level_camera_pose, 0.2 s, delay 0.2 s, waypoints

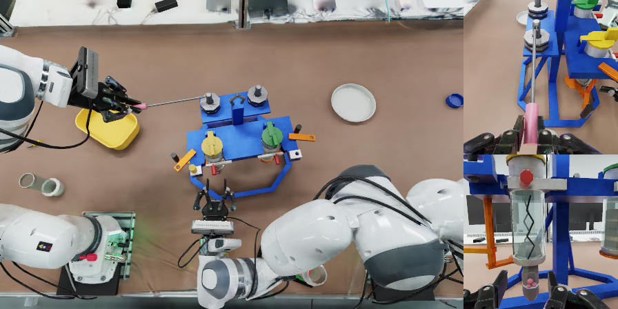R -67 787 178, 2 1 100, 100 3 -2, 49. L -288 604 355, 66 74 12, 18 0 -98, 16. Camera 934, -2 94 33, 100 2 0
R483697295502501600600503498049 L428651339566574512518500402016

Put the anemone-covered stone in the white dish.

R483701294501506600600499499050 L428651339566574512517501402000
